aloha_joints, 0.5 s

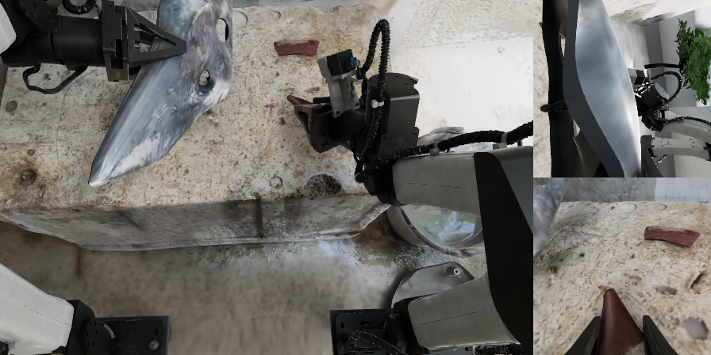R joints 7 96 28 34 -25 0, 371 -109 50, 69 52 -50, 47 -85 -24, 37. L joints 3 105 81 -52 72 1, 374 87 201, 12 -95 -30, -23 -32 92, 18. Camera 40 -20 617, 34 -2 -94, -3 -100 1
[0.051, 1.840, 1.406, -0.903, 1.259, 0.023, 0.19, 0.129, 1.675, 0.489, 0.601, -0.442, 0.006, 0.40]

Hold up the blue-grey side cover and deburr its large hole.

[0.067, 1.940, 1.316, -0.721, 1.267, -0.050, 0.00, 0.125, 1.959, 0.465, 1.029, -0.333, -0.151, 0.00]
